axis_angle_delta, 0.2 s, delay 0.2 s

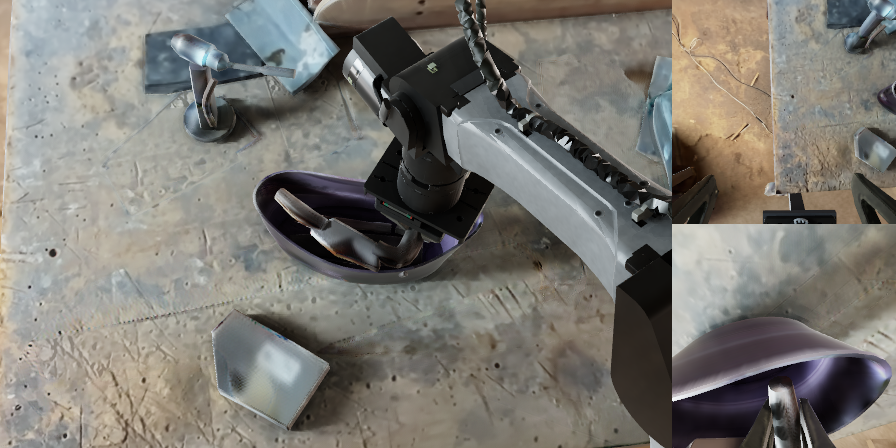R 333 -87 86, -1 3 -100, -57 -82 -2, 20. L 278 330 298, 45 0 -89, 0 -100 0, 93. Camera 2 1 859, 40 -1 -92, -7 -100 -2

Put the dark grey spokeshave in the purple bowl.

right position: 1.0 0.0 -4.6; rotation: -0.94 0.25 -0.25 2.2; gripper: 0.0
left position: 0.0 0.0 0.0
